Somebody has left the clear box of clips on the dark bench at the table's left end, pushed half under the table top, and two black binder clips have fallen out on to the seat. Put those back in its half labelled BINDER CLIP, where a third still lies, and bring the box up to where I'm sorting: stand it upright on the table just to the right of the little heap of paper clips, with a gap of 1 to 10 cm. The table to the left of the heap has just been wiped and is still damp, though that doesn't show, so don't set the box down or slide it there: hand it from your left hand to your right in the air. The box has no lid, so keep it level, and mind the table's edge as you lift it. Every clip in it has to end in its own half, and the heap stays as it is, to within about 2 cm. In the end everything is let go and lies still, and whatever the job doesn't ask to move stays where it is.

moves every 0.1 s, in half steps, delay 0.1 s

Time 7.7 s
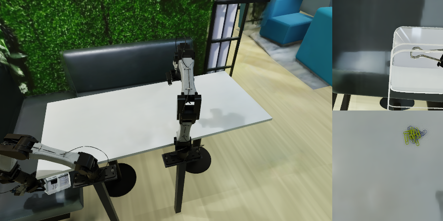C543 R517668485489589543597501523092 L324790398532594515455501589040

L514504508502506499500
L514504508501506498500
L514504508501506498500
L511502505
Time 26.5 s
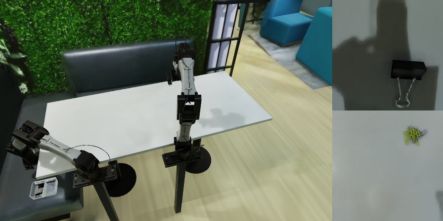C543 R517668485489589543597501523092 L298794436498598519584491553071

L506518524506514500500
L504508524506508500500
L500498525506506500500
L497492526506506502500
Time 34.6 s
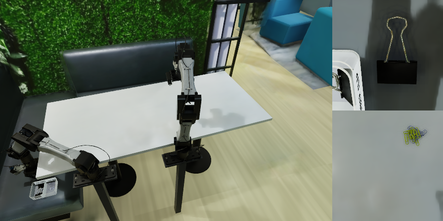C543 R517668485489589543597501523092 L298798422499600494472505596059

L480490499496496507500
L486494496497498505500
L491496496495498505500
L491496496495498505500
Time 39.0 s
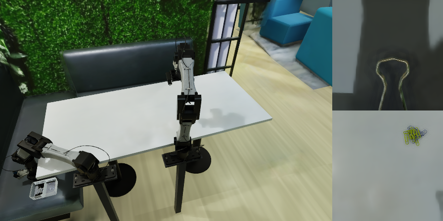C543 R517668485489589543597501523092 L295814423495600493470505595039

L495470503502500501490
L485436509503500505490
L487406509503504505490
L480376511502506507490
L466364505505530512490
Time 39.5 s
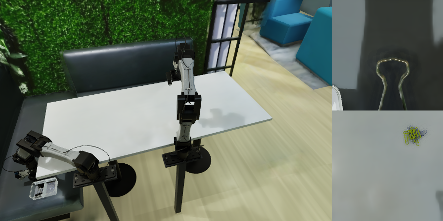C543 R517668485489589543597501523092 L299812422499600491471508595039

L457362497508552517490
L465386483509576515490
L479408463507590512490
L490428452506598508490
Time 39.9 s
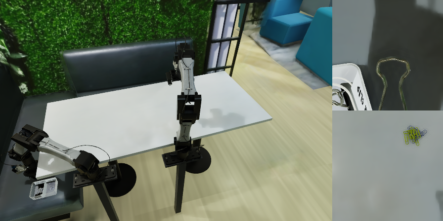C543 R517668485489589543597501523092 L299801420495600494495505600039

L494436451506604508490
L489436456508608510490
L484432459508610510490
L481428460510610511490
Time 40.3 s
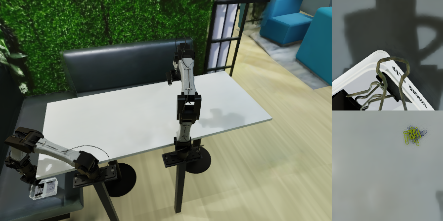C543 R517668485489589543597501523092 L304800409498600499542502591039

L480426460509610513490
L479426461511606513490
L480428464511600515490
L486450474510582511490
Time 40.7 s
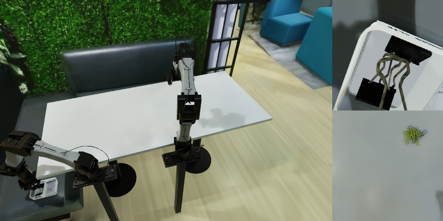C543 R517668485489589543597501523092 L307798400501600504580497559039

L494472482509568506490
L491484496507544506490
L487494503507526506490
L486496505507514506490
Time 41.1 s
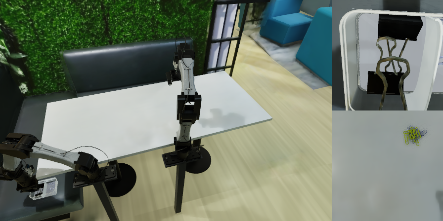C543 R517668485489589543597501523092 L307797397502600506595496532039

L486498505505506503490
L482490504505504505490
L476484504506502508490
L474480504506500508490
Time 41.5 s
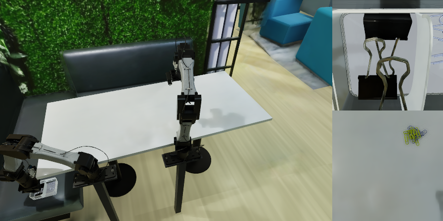C543 R517668485489589543597501523092 L309799397504600506596495528039

L474480504506500508490
L474480504506500508490
L474480504506500508490
L476480504504500507490
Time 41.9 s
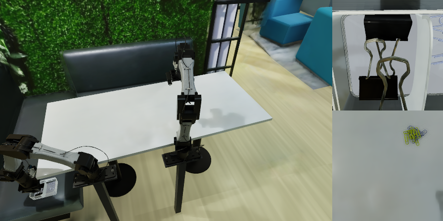C543 R517668485489589543597501523092 L309799397503600507596495528039

L481482503502500507490
L482484504502500507490
L485484502
L487484501
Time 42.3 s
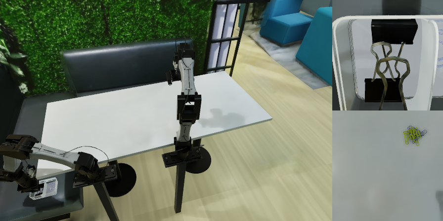C543 R517668485489589543597501523092 L307799397502600509596496528039

L490484499
L490486499
L490486499
L494490498
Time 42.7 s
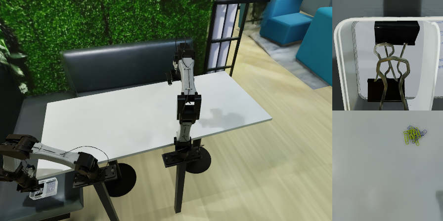C543 R517668485489589543597501523092 L307798397501600509596497528039

L498496499
hold
L504502499
L504502499
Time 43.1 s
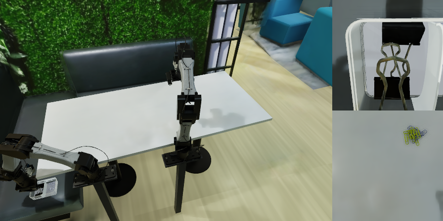C543 R517668485489589543597501523092 L305797397500600509596498528039

L504502499
L504502499
L504502499
L504502499
L504502499
L504502499
L504512501
L504520501
L506536502
L508550502
L512564501
L518578501498500491490
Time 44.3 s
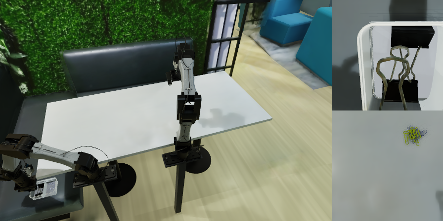C543 R517668485489589543597501523092 L303798398496599510596501528039

L522576502498500491490
L520566501498500491490
L516552502500500494490
L514544502
